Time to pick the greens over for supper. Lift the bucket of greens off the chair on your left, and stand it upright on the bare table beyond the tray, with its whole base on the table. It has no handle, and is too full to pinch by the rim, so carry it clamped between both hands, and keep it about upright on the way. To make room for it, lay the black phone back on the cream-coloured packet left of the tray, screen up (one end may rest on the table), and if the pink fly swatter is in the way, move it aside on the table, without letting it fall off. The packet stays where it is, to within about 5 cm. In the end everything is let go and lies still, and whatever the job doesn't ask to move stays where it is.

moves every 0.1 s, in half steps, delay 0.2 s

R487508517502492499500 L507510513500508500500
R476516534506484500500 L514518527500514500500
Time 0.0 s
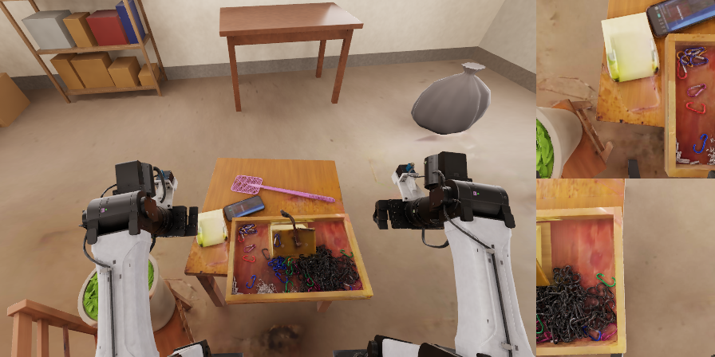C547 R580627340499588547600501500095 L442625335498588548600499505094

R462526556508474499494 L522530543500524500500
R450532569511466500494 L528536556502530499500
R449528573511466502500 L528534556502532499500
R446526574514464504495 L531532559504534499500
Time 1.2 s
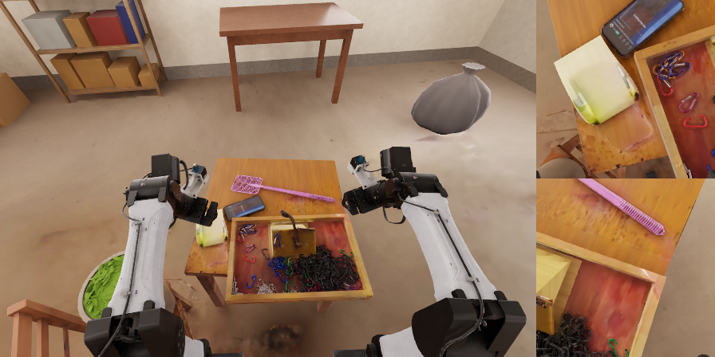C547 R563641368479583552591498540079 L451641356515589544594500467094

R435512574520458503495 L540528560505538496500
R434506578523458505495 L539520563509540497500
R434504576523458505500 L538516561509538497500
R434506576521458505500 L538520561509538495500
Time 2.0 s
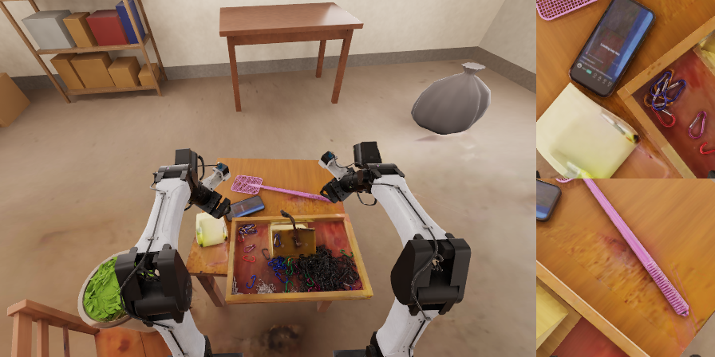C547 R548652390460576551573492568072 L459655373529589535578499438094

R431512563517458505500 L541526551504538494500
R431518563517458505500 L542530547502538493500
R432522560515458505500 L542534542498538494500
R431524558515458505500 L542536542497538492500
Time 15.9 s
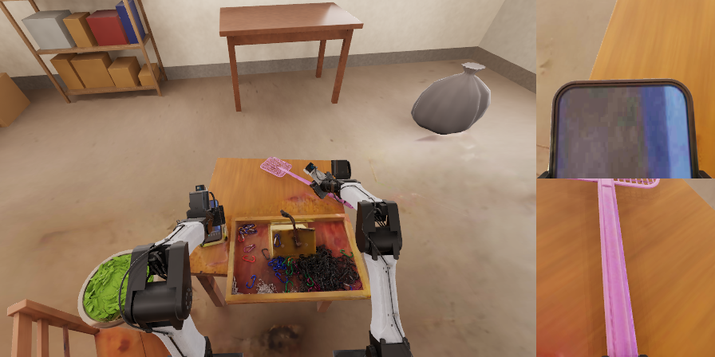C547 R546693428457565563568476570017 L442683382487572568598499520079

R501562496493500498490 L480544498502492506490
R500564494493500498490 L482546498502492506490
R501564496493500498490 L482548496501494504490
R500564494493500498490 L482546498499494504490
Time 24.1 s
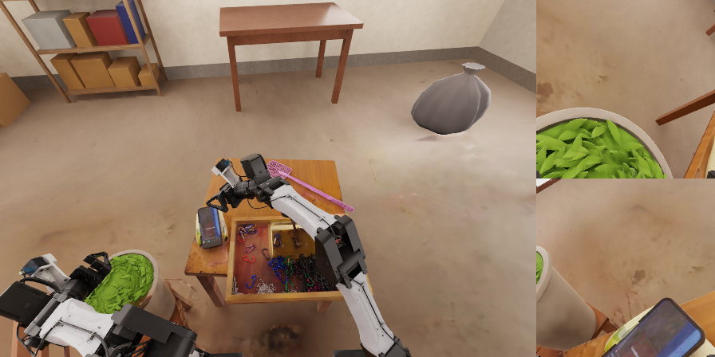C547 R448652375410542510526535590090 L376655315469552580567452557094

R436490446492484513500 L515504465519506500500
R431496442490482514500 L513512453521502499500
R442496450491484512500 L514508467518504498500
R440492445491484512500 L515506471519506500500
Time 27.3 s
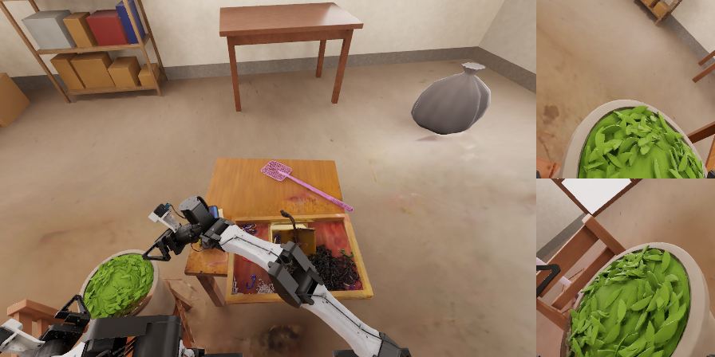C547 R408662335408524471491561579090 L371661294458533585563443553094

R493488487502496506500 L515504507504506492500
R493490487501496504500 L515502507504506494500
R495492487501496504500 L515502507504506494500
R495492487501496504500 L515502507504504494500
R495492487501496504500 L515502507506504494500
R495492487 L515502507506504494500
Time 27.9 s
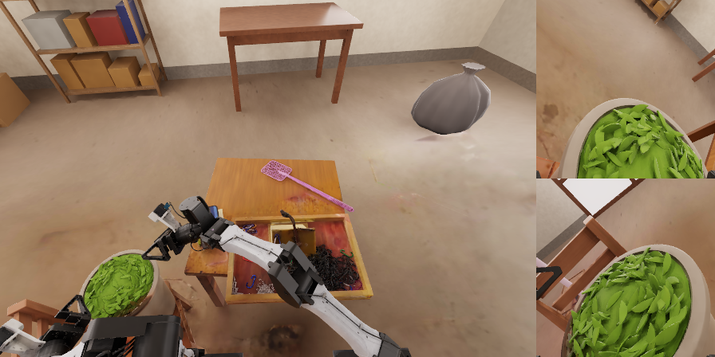C547 R408661335407524471491561579090 L371661294459533585563443553094

R495494487 L513500506504504494500
R495494487 L513500506504506494500
R495494487 L513500506504506494500
R495494487 L513500506504504494500
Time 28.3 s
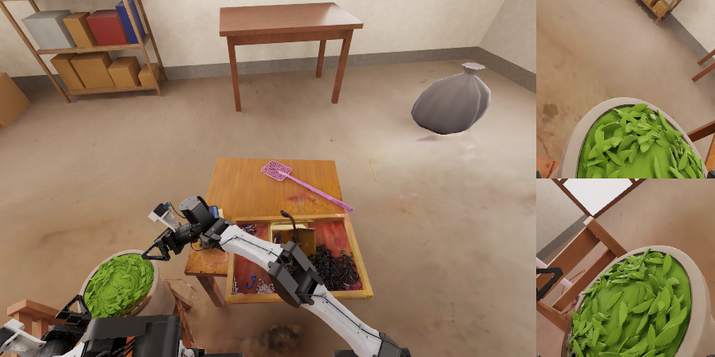C547 R408661335407524471491561579090 L372661294459533585563443553094

R495494487 L513498506504504494500
R495494487 L513498506504504494500
R495494487 L513498506504504494500
R495494487 L513498506504504494500
R499496490 L513498506504504494500
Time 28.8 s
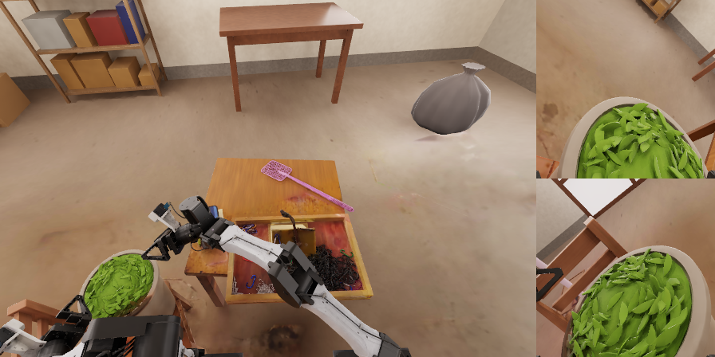C547 R407661334407523471490561579090 L372661294459533585563443553094

R500496494 L511498507504504494500
L508498506505504496500
L506496504
L503496503
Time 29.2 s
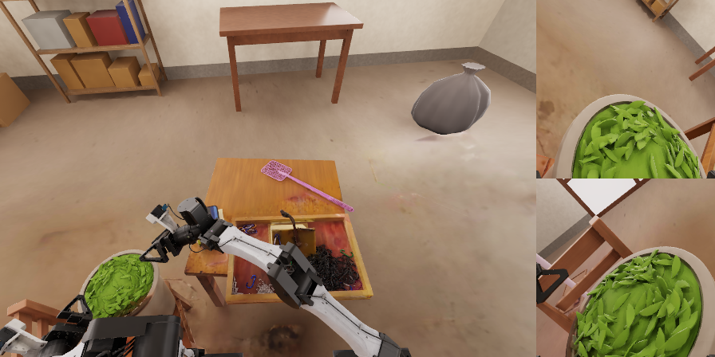C547 R407661333408523469488560579090 L373661294460533586562441552094

L503498503
hold
hold
R501496502
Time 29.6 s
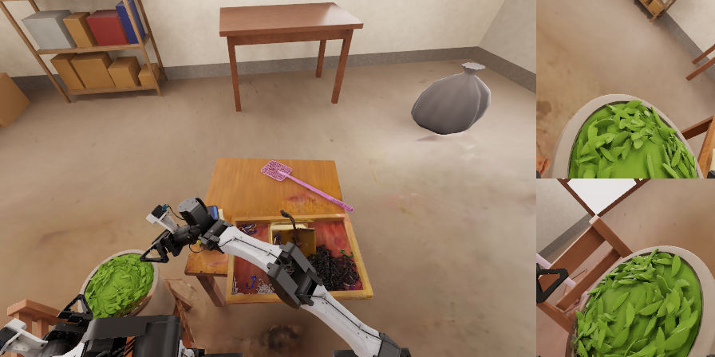C547 R407661333408523469489560579090 L373661295461532586562440551094

R501496502
R501494502
R494524502 L503532501501502497500
R489554500 L505564502502502495500
R489586498 L505590502
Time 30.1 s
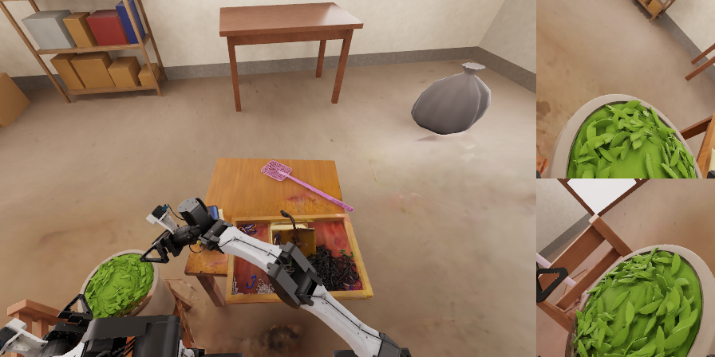C547 R407661333408523469488560579090 L373661295461532586562440550094

R490618495498500494500 L501596504499502503500
R491620493498500494500 L498576507497500510500
R488602491 L494562508497500516500
R486572490 L495550510495498515500
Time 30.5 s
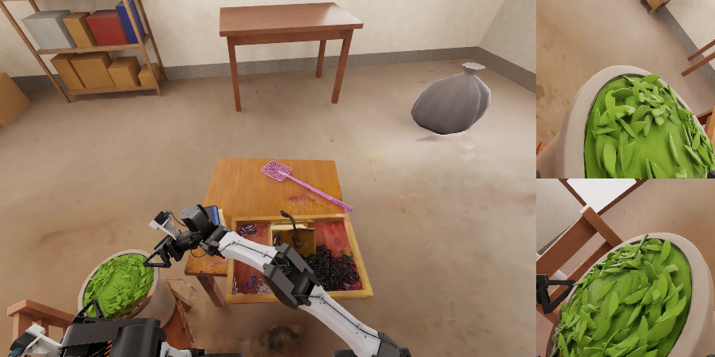C547 R406674332408524468489561578090 L376677295464533587558435549094

R481552490 L495546515494498513500
R481542490503504503500 L496536514494498513500
R481540490503506501500 L496534512495496510500
R481544483501504497500 L502532512495496504500
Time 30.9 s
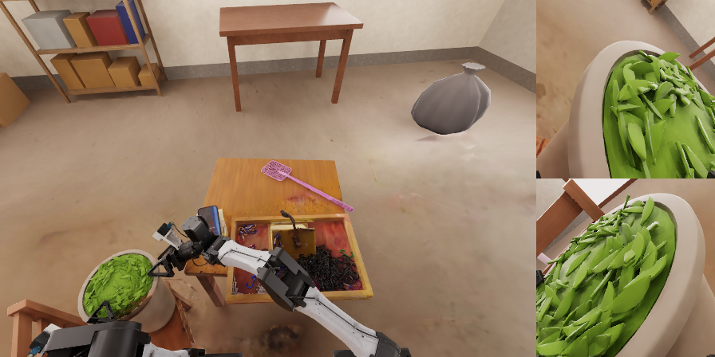C547 R404683329409523467487561578090 L377684298464532588561437548094

R483552476498502494500 L509532514497496499500
R487558456494496489500 L521528518499500490500
R487566433491490486500 L536530523500504483500
R481534409495482491500 L547518532504512482500
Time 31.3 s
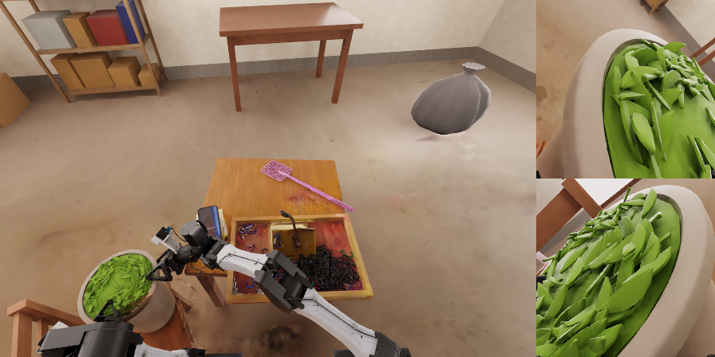C547 R403685328408522468487561579090 L378686299462531587562438548094

R474500384497474499500 L556506539508518480500
R469440365505466513500 L563490548514526486500
R462380344512458528500 L568472554519532493500
R462344320518450538500 L574462561525540498500
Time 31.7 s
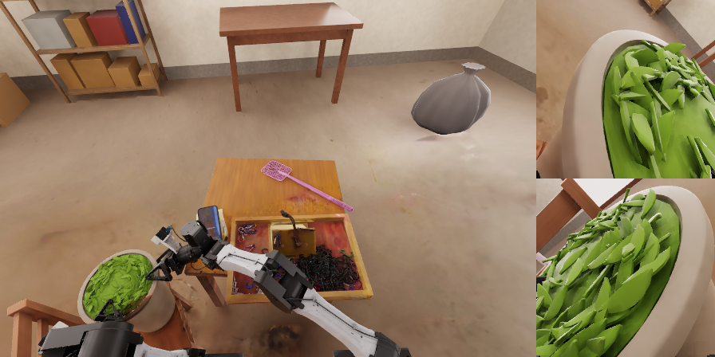C547 R403685329408522468487561579090 L378686299462532587561438549095

R462306295524442549500 L585452566530546500500
R464278279527436558500 L588442569533552503500
R465250264532430567500 L591434572537556508500
R467236263532430567500 L589422572537556508500
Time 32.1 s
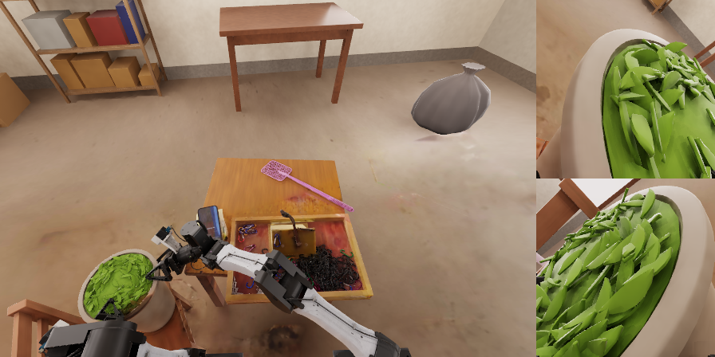C547 R403685329408523469488560579091 L378686299462532586561439550095

R470222265533430569500 L587412571537556510500
R472200264534430571500 L584394570538556512500
R475178261534430573500 L584378570538558512500
R477170262533430575500 L582374571537558510500
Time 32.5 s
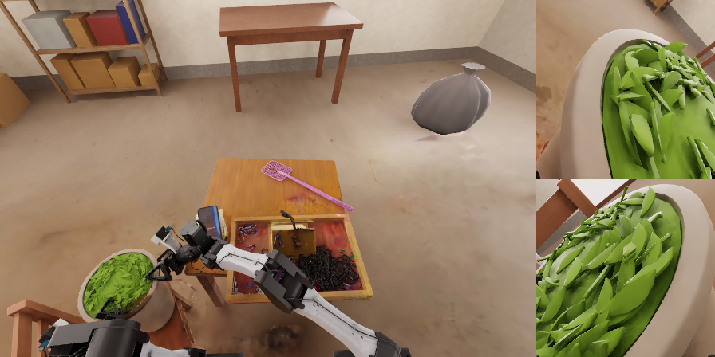C547 R403683329408524469489560579092 L378684300461533586562441551095

R479168261533430575500 L582374571539558508500
R480186263533428575500 L584396570538558506500
R483206264532428573500 L588416569539558503500
R483218264532428572500 L590428568539558503500
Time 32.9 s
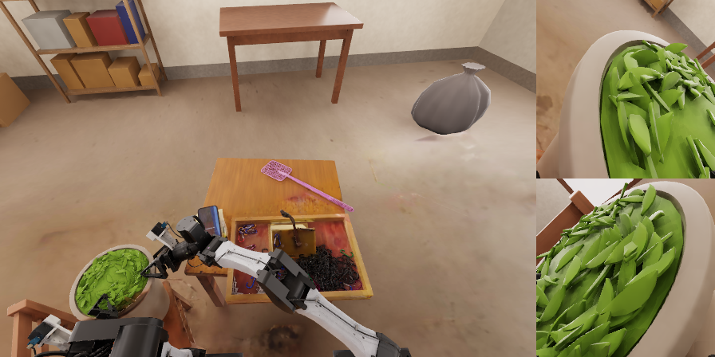C547 R402675328407523470489559580092 L377676300460532586564443551095

R483220266532428573500 L590430570539558503500
R483220264532428573500 L589428571539558503500
R483220264533428575500 L588428569540558505500
R483220264533428575500 L588428569540558505500
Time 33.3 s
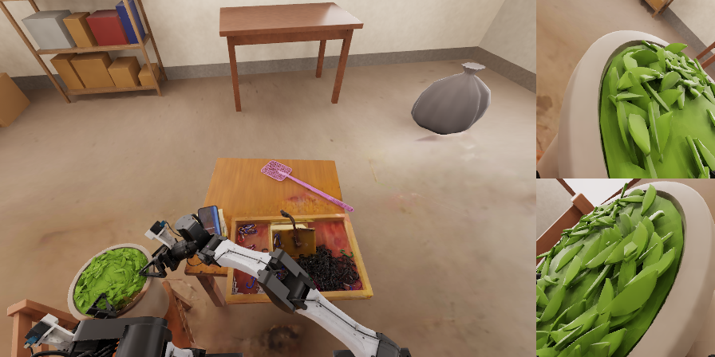C547 R402675328408524470489559580092 L377676300460533586564443551095

R483220264533428575500 L589428571540558505500
R487218265532428573500 L592416569540558505500
R494216267530428572500 L595404566540558505500
R505204267528428568500 L603378563541558507500
R514196268528428568500 L609356561543558508500
R526180266528426568500 L617334561545560507500
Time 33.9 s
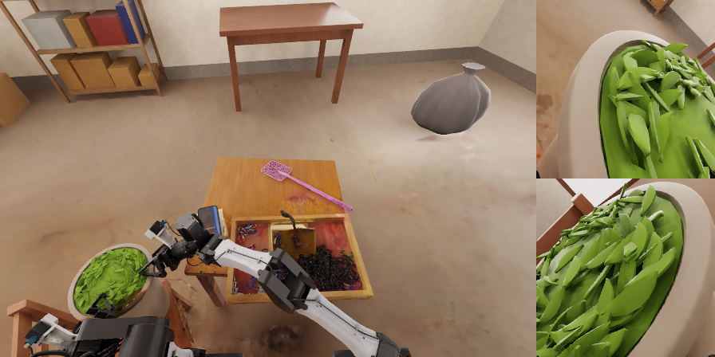C547 R403673328408524470490559580092 L378674299460533586564443552095

R534174265528424568500 L625320560548562504500
R542172271528424567500 L631310558550562504500
R548172275528424567500 L635306558552562503500
R555172283528426567500 L639304557552562503500
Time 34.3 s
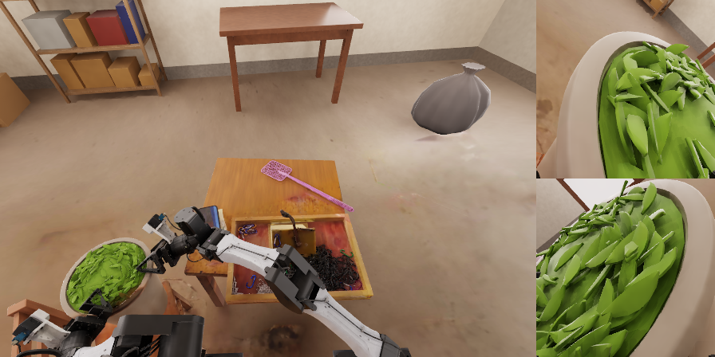C547 R407660326408524470490559580092 L381659298459534585565445553095

R562174291528426567500 L639304557552560503500
R568170291528426568500 L641302556554560504500
R575168291531424570500 L643302556554558504500
R580166289531422570500 L648298558556558503500
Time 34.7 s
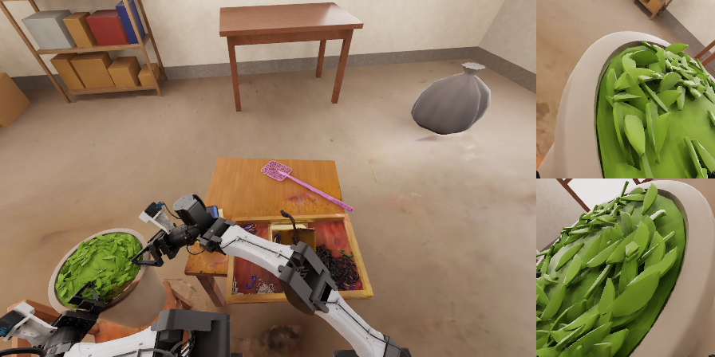C547 R412644325407524471490559580092 L386643297460534585565446553095

R585164285531422570500 L653294561557558505500
R595168288531424570500 L664292567560560507500
R604176291530424568500 L673290575560564507500
R612186301532428567500 L682300584557568505500
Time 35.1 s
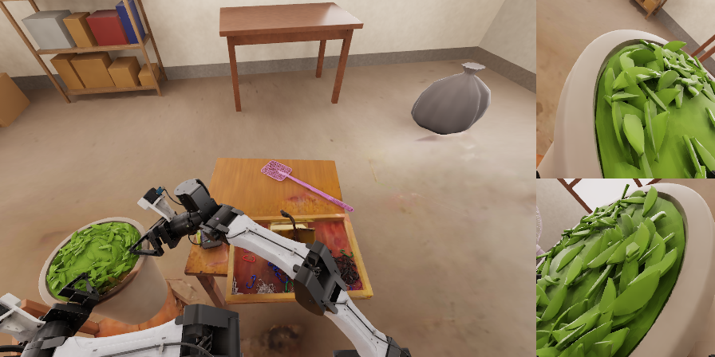C547 R417628325407523471490559580092 L392628297461535585566446552095

R616196313532432565500 L689310592553574507500
R621212326533436563500 L697326600549578508500
R619224333533438563500 L699336601546580509500
R610246342534440560500 L702348603544582512500
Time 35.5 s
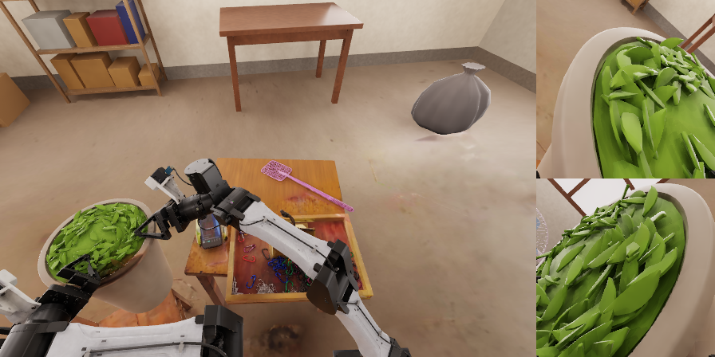C547 R428614331405523477495559581092 L401614304470534589571446545095

R600266346533442556500 L698354600541584515500
R587288349534442554500 L691362596540584518500
R573308351533444550500 L684366590541586520500
R563318355534446549500 L680364589543586521500
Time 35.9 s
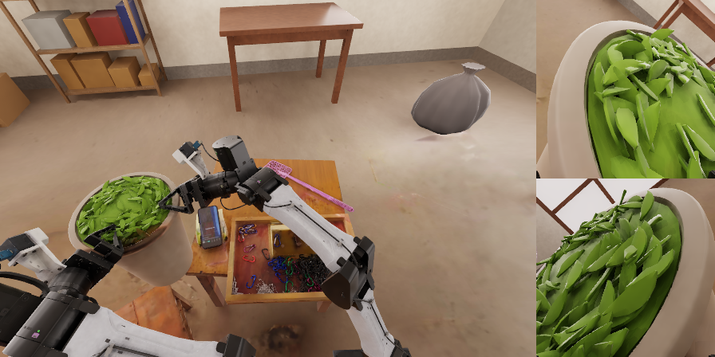C547 R443605344403523489505558581092 L414607318486533593577444531095

R556322357536446547500 L680356589548586523500
R550322366538450546500 L679352592552588522500
R541322371540450547500 L678346594556590521500
R536324373541452545500 L681340591560590519500
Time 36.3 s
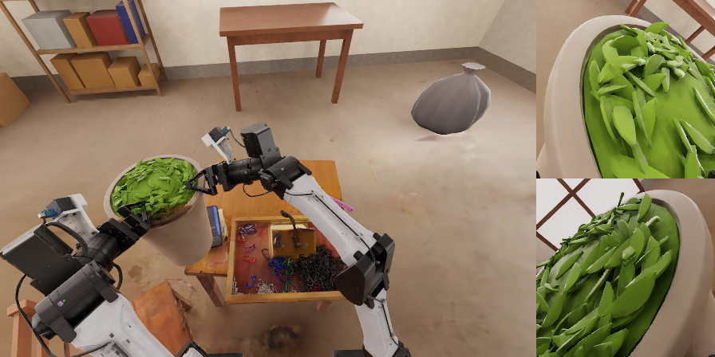C547 R456604356403525501516559579092 L425606334501535594580444520095

R528324376545454543500 L683334586564590518500
R519326379545454543500 L687330580567592517500
R512330383546452541500 L690326577571592515500
R501340394548452540500 L695326573572594513500
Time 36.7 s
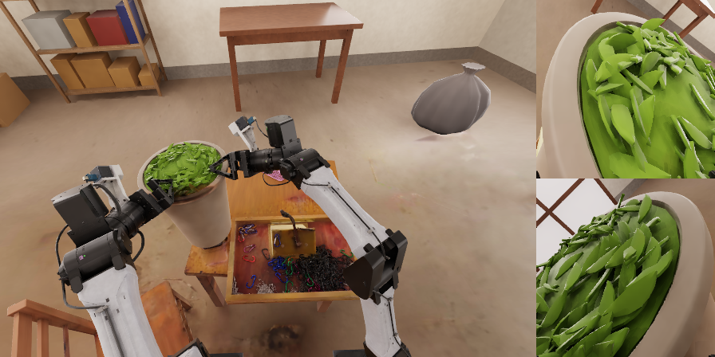C547 R469605370405526515528559576092 L435607352518537591582443507095

R488350407547452538500 L700326569575596509500
R477358417547452536500 L708328560577600507500
R466368427549452536500 L713330552578604504500
R457364432551452535500 L720334545577606502500
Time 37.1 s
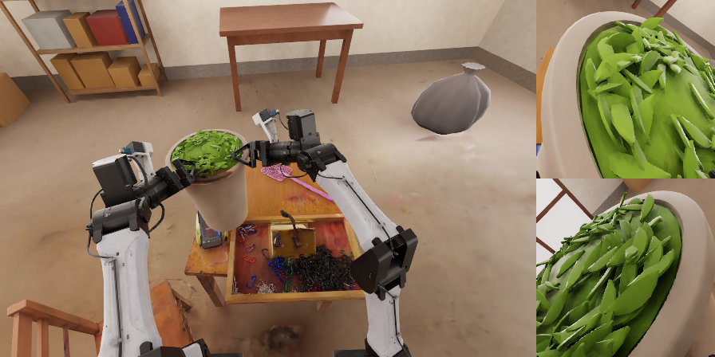C547 R482605382408527528539558571092 L446608370533536587581441494095

R454358436552454534500 L727332536578612500500
R450350437557454535500 L734332526580614497500
R446342436561454534500 L739330515581616495500
R435356436560454532500 L737338499580614493500
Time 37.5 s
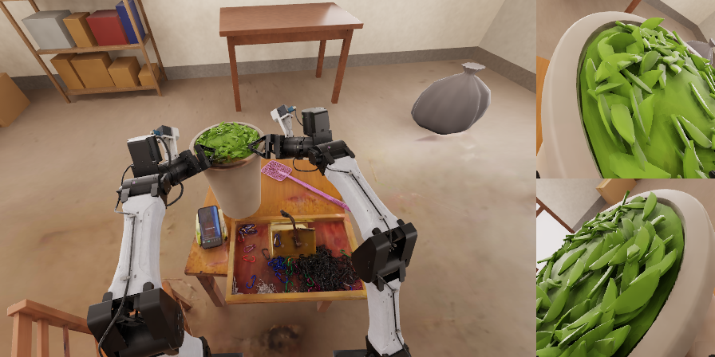C547 R493610396412528539548558566092 L455613389545537581579441483095

R424370436557454531500 L737348486578614492500
R413382421557450531500 L728370466574610489500
R403390411557446529500 L721390452570606488500
R393382389559442530500 L709400431567600487500
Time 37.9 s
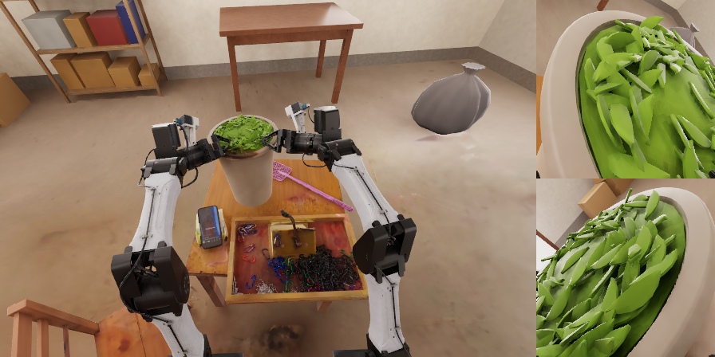C547 R502614406417527548554557562092 L463617403555534576576441472095

R386360370563440529500 L700402417567596485500
R382348364568438531500 L693396409569594486500
R381328360573438532500 L688384408571592485500
R383306365577438532500 L684368414576588486500
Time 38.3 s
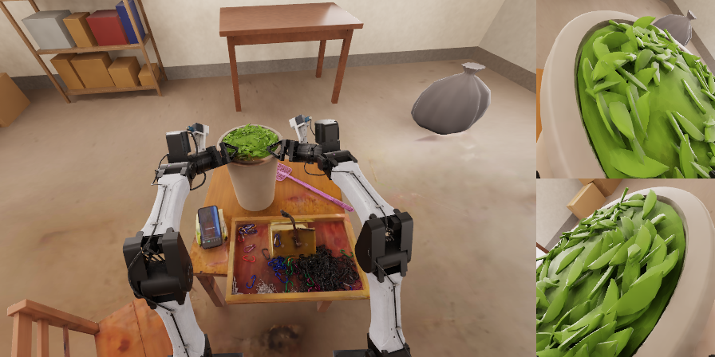C547 R504631409418530549557559558092 L466632406559536573574440470095

R383314372574440529500 L676380417569584486500
R387342385558444526500 L664390425554578485500
R391370396544448523500 L654408431540570486500
R398396409532452518500 L641432437527564486500
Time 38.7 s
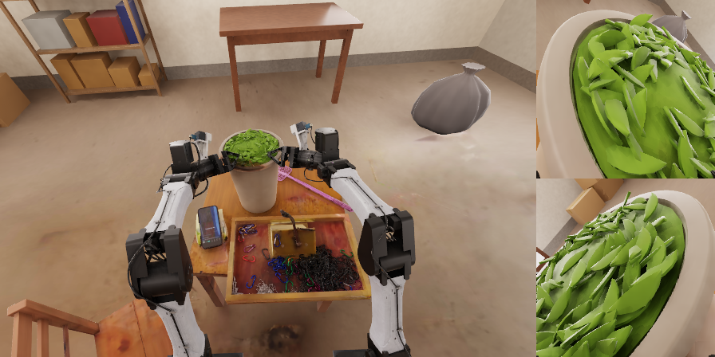C547 R505632409418526552556556560092 L466634407560531574574443464095

R407424423520458514500 L629456444516558486500
R406424421520458514500 L629454444516558486500
R406422421521458516500 L631452443518558485500
R404422421521458516500 L631452443518558485500
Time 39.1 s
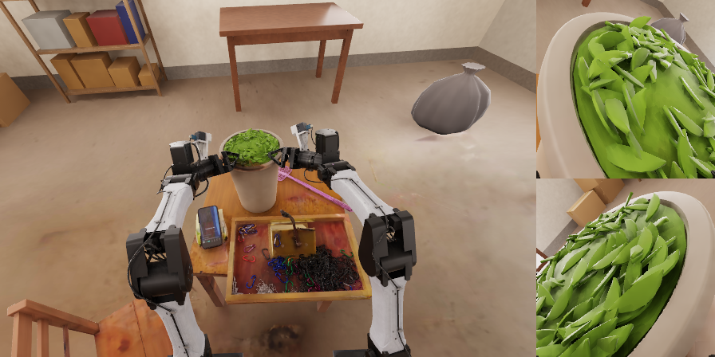C547 R505632409418526552556556561092 L466634407560530574574443464095

R404422421520458514500 L631452443518558485500
R406422421520458514500 L631452443516558486500
R406422421520458514500 L631452443516558486500
R406422421520458514500 L632452443516558486500
R404422419520458514500 L631452443516558486500
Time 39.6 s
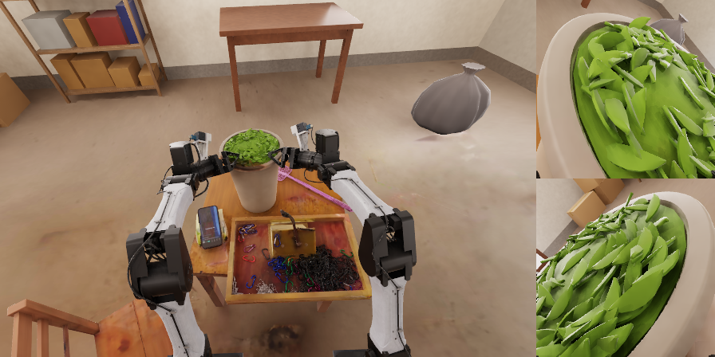C547 R505632409418525552556556561092 L466634407560530574573443464095

R424436434510464511500 L615478453508548487500
R443450448501472508500 L599502463498538488500
R461460456496478506500 L587510469494530489500
R476470468496484506500 L574520476490524491500
R488470479498488505500 L558522484491516493500
R500470489499494504500 L543522491492508494500
R518456498503500503500 L518508496492504496500
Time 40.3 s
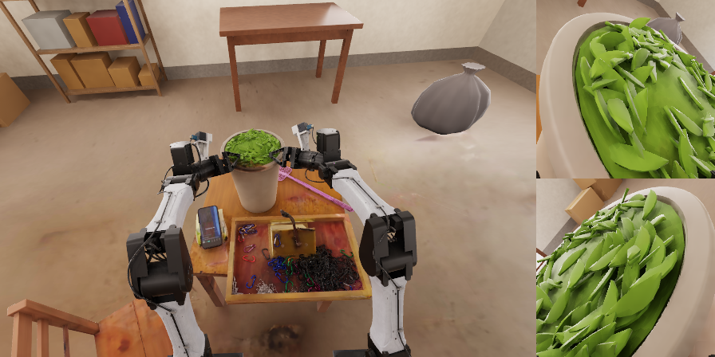C547 R506632409419528551557558558092 L468634406562529573572442462095

R532442508505504502500 L489494500493498498500
R546428509506502500500 L467472497493498498500
R559424511504502501500 L450450496495498498500
R578420511504510499500 L428426496500488500500
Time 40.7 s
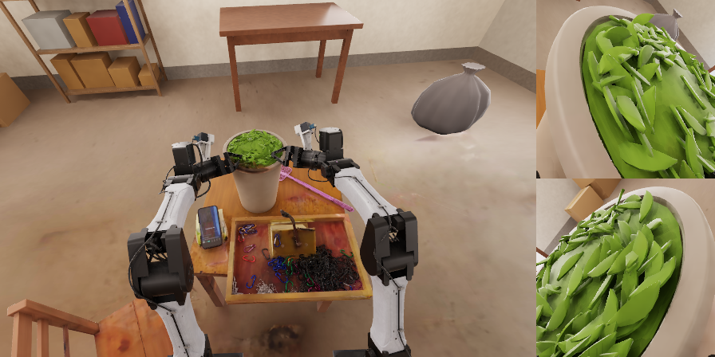C547 R509629409419528551556560557092 L469634405564531571570439463095

R587426507501518497500 L413420493503480503500
R592444489499524496500 L412434467501474504500
R596448470499526496500 L417434445501472504500
R588454450499520498500 L434442428504478505500
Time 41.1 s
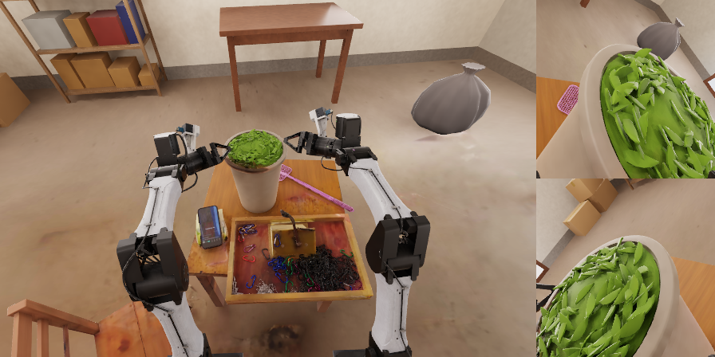C547 R521619412422526557560559554092 L456624404559530575572438469095

R576456439501514497500 L449456422503486503500
R548464456504508499500 L469478449501492504500
R524474472 L485496476
R507480485 L495502493
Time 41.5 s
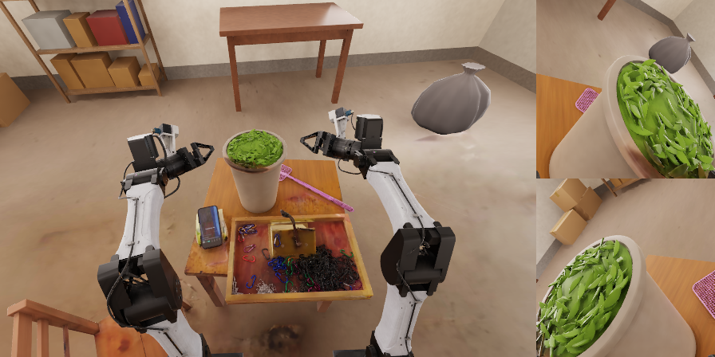C547 R534615405428528563565560547092 L447617393552530580574438474095

R502484489
R502480489
R502480489 L497496499
R502480489 L497494499
